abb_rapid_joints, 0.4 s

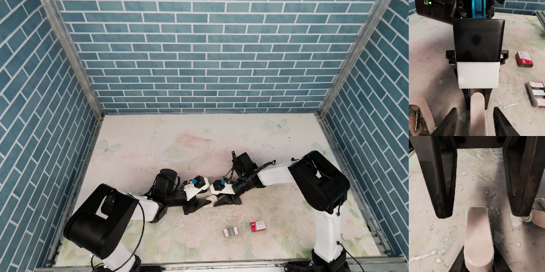R joints 33 117 58 -7 -52 -61, 255 17 13, -23 80 -56, 96 27 0, 26. L joints -26 91 23 32 43 25, 248 54 69, 23 -88 -42, -97 -26 1, 44. Camera -142 87 880, 64 -3 -77, -3 -100 2
T_ROB_R: MoveAbsJ [32.6,117.3,58.1,-7.3,-52.3,-61.3], vmax, fine, tool0;
T_ROB_R: g_MoveTo 26.5;
T_ROB_L: MoveAbsJ [-25.9,91.2,23.3,32.2,43.1,25.4], vmax, fine, tool0;
T_ROB_L: g_MoveTo 43.5;

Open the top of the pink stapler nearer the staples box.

T_ROB_R: MoveAbsJ [32.6,117.3,58.1,-7.4,-52.3,-61.3], vmax, fine, tool0;
T_ROB_R: g_MoveTo 19.5;
T_ROB_L: MoveAbsJ [-28.0,94.9,22.9,37.4,41.1,23.3], vmax, fine, tool0;
T_ROB_L: g_MoveTo 36.0;
